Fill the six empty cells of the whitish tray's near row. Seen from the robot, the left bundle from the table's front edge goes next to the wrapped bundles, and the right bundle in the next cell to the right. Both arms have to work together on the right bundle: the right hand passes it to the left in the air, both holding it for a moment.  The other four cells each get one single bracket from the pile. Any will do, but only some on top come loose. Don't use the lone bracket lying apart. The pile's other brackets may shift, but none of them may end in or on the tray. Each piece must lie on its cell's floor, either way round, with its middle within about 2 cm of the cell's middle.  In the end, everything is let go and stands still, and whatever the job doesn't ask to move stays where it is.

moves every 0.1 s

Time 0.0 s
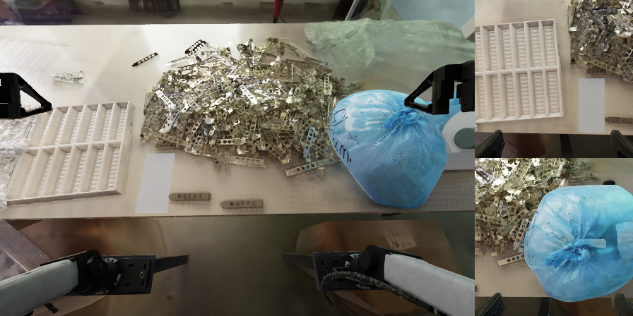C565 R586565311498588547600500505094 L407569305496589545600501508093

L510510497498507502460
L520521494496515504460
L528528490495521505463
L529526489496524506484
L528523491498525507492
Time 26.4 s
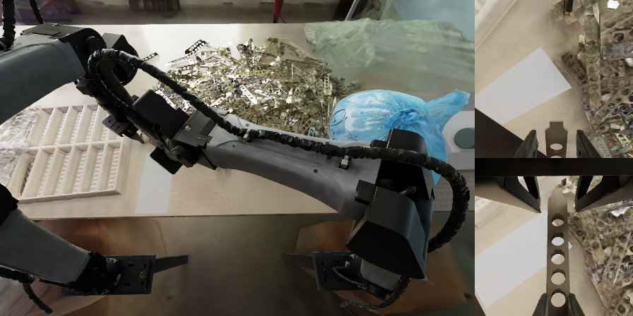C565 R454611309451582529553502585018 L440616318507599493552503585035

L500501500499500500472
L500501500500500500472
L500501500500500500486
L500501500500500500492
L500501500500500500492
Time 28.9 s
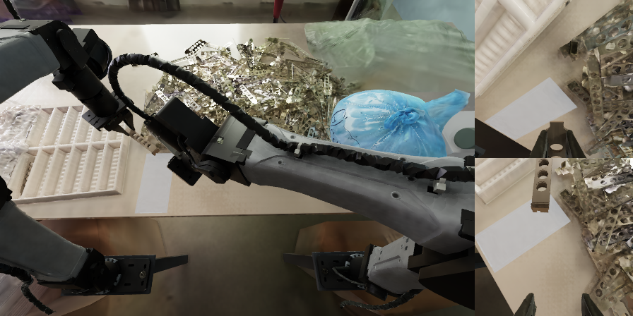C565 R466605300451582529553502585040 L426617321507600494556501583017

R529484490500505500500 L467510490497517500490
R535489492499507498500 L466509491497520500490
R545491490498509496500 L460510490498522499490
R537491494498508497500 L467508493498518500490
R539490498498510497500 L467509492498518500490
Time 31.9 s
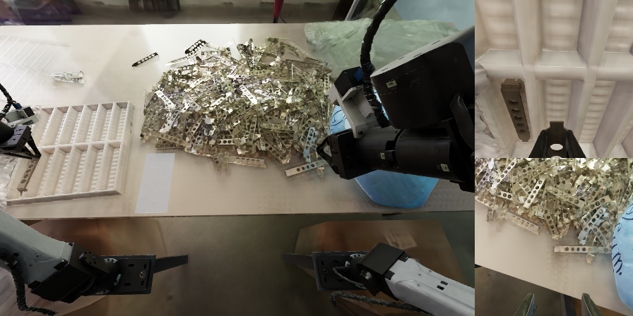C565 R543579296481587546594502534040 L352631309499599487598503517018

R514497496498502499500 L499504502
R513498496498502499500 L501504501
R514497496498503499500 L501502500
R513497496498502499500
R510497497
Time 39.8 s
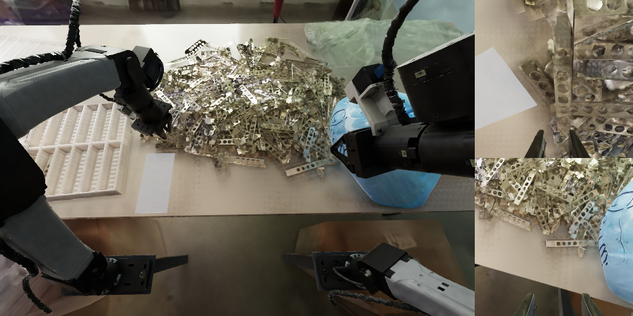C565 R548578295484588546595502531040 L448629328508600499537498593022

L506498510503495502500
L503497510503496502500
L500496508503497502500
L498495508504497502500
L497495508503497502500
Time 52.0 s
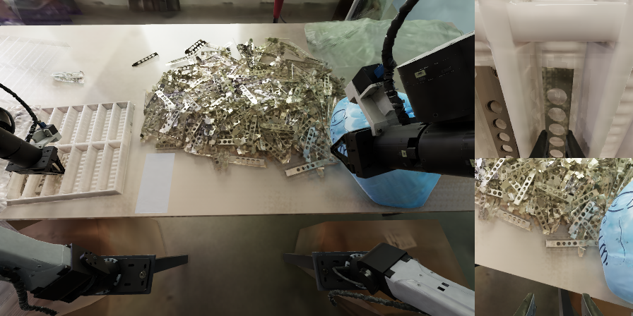C565 R548578295484588545595502531040 L366641300499600494599502515017

L504504497
L502502499
hold
hold
hold
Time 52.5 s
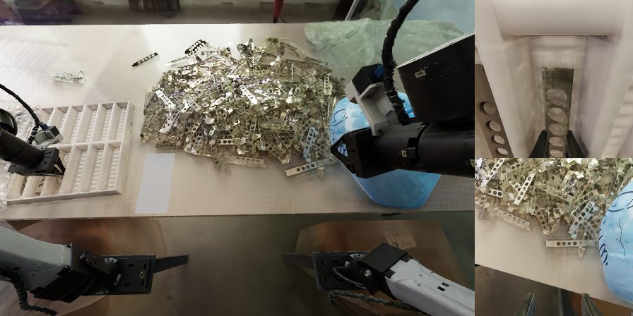C565 R548578295484588545595502531040 L366642299499600494599502515017

hold
L501500500501500500514
L501500500501500500506
hold
hold
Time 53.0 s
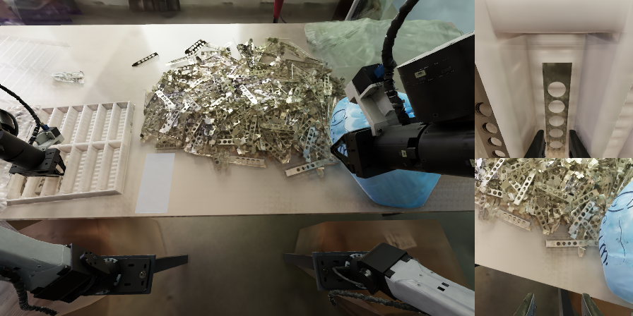C565 R548578295484588545595502531040 L367643299500600494599501515023

L500498501
L500498501
L500498501
L500478501
L500457500
L513442509501501500500
L526434519502503501500
L539450522501505500500
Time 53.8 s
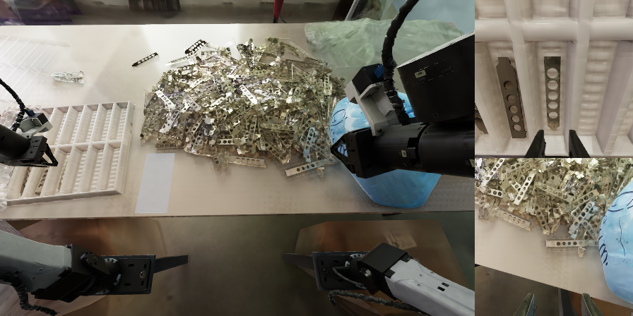C565 R548578295484588545595502531040 L369628304497600497599503513023

L547470521499507498500
L545484518498506498500
L529489511499503498500
L526489516501503500500
L529490520502505500500
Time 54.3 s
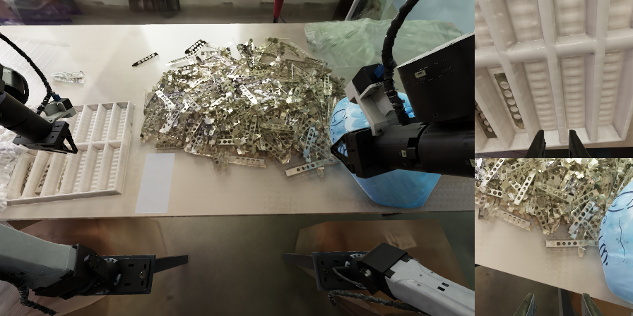C565 R548578295484588545595502531040 L385624310500600496600500503023

L534490525503507501500
L528491522503506501500
L528492522503505500500
L529493523502505500500
L533494526502506500500
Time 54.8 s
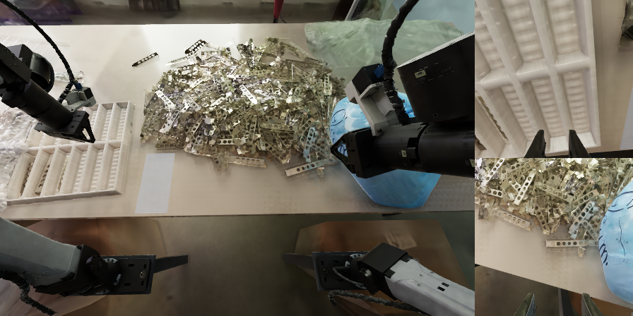C565 R548578295484588545595502531040 L395622317499600499600501493023

L528497521501505500500
L529500520500505500500
L530500521500506500500
L534499526501507500500
L529499521501506500500
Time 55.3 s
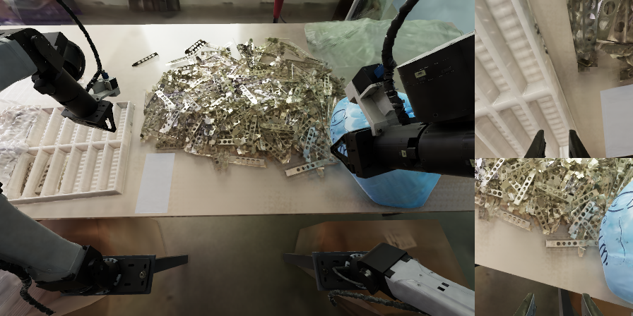C565 R548578295484588545595502531040 L410621326499600502598501480023

L529499520500505500500
L530499521500505500500
L535499526501506500500
L529501519500505500500
L530502518500505500500
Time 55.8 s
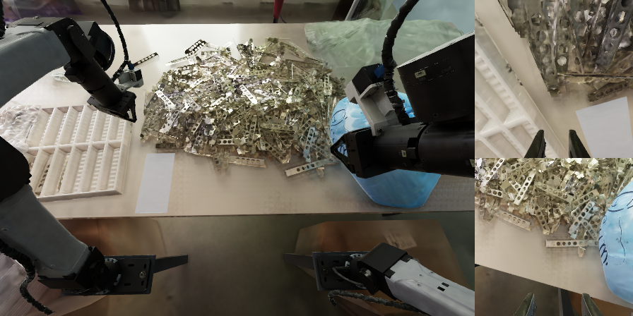C565 R548578295484588545595502531040 L422620334500600504596501471023

L531502519499504500500
L534502524500504500500
L529503519500503500500
L526504514499503501500
L521504511
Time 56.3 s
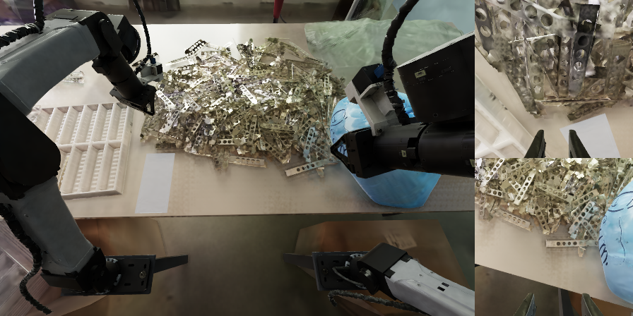C565 R548578295484588545595502531040 L434621341501600505593501464023

L519504513499501501500
L515505511
L514505508
L512504507499500501500
L511504507
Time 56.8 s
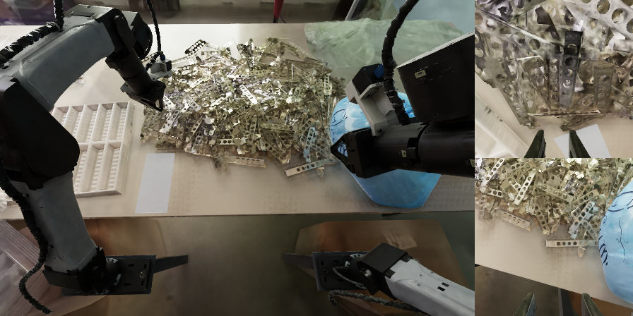C565 R548578295484588545595502531040 L439621345501600505593501463023

L510504507499501501500
L510504507
L510504506
L508504504
L506504503
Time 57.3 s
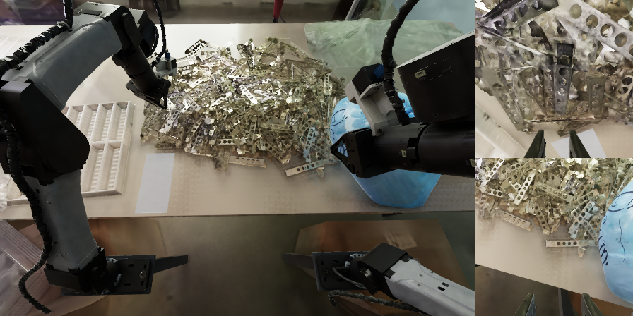C565 R548578295484588545595502531040 L442621347501600505593501462023

L504504501
L503504502
L503504502
L503504502
L501503501
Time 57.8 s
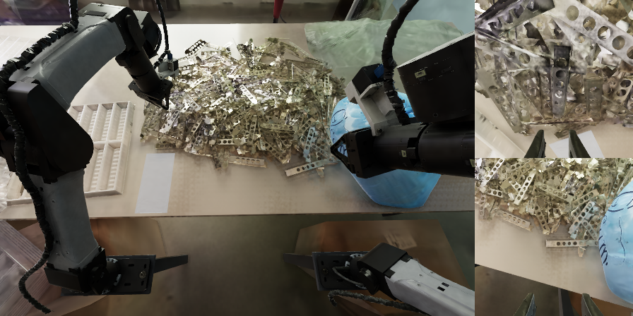C565 R548578295484588545595502531040 L443622347501600504593501462023

hold
L498499501
L498499501
hold
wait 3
L502513501501501500515
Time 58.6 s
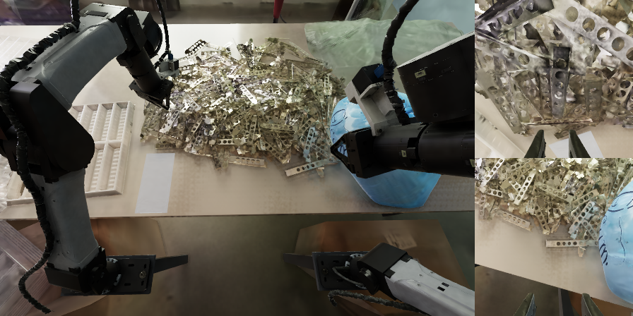C565 R548578295484588545595502531040 L443622347501600504593501462026

L504524502501502500515
L505532501500503500509
L506528504501503500500
L506520506502503500500
L504520504
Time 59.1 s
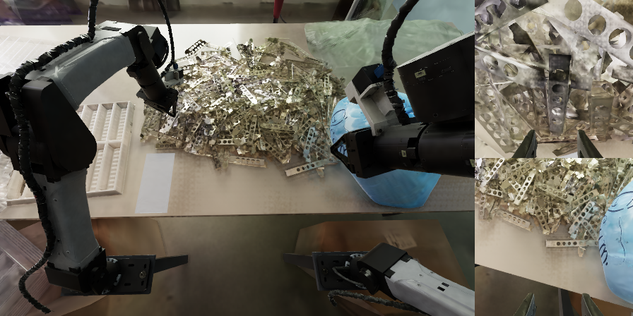C565 R548578295484588545595502531040 L444631347501600504592501462037

L502520501
L502519500
L502518500
L502517500
L502516499
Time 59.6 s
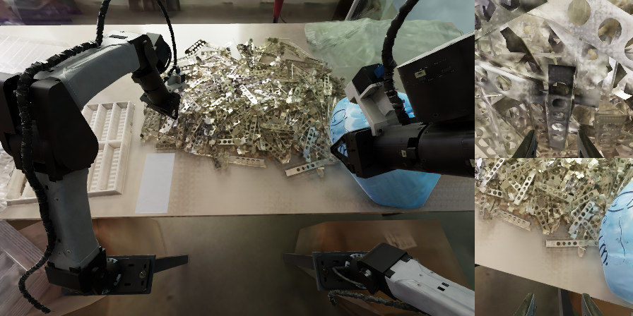C565 R548578295484588545595502531040 L444635348501600504592501462037

L502516499
L501515498
L501512497
L501510497
L501508497
